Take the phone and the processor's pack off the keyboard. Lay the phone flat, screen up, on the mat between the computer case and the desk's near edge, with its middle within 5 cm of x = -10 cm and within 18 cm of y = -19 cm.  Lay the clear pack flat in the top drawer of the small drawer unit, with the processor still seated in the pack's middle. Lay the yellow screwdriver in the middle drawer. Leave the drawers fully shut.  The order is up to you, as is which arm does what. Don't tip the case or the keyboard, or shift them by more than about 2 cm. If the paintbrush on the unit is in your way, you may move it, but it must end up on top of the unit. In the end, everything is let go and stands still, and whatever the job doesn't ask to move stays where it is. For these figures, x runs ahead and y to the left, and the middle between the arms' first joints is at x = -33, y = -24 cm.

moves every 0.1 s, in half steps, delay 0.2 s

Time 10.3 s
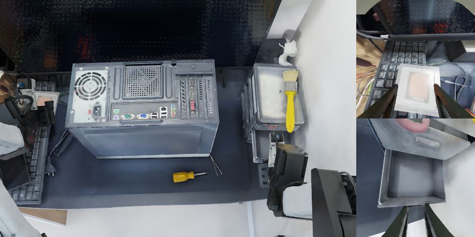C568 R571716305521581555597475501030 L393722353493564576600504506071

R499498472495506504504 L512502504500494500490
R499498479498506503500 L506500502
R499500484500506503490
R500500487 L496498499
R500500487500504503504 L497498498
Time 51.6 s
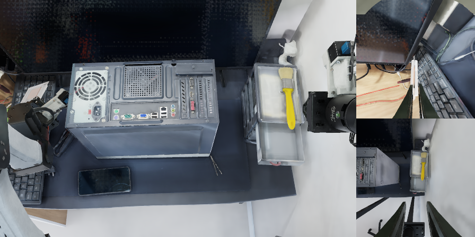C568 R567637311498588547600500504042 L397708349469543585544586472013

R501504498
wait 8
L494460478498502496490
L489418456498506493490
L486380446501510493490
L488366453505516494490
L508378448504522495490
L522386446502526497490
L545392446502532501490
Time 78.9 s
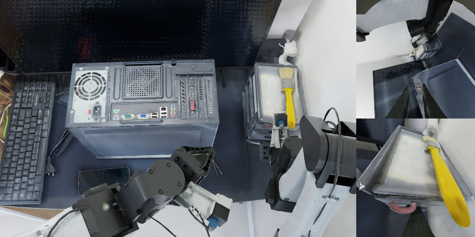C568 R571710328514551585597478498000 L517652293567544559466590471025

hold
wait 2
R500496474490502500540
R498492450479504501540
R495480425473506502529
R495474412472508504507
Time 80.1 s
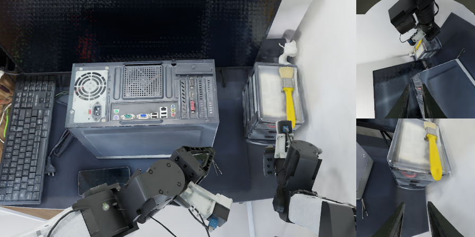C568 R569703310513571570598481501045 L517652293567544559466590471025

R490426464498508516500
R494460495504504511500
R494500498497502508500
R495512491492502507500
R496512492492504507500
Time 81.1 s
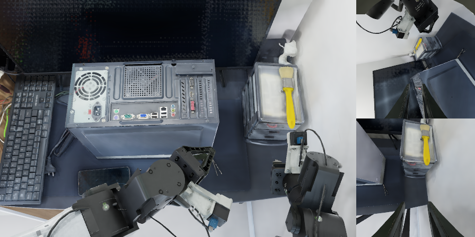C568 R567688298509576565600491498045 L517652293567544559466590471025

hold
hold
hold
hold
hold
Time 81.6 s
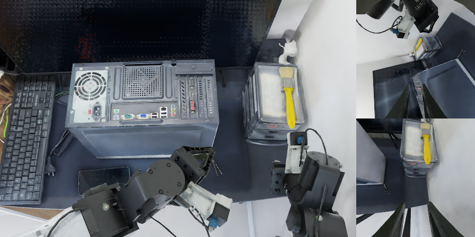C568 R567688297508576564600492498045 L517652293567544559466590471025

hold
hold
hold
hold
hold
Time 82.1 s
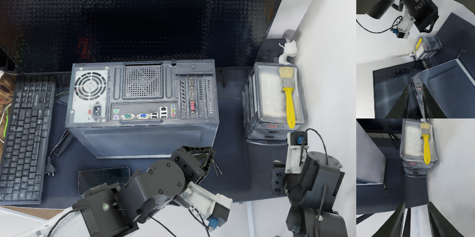C568 R567688297508576564600492498045 L517652293567544559466590471025

hold
hold
hold
hold
hold
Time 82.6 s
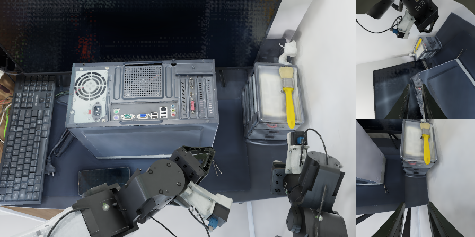C568 R567688297508576564600492498045 L517652293567544559466590471025

done
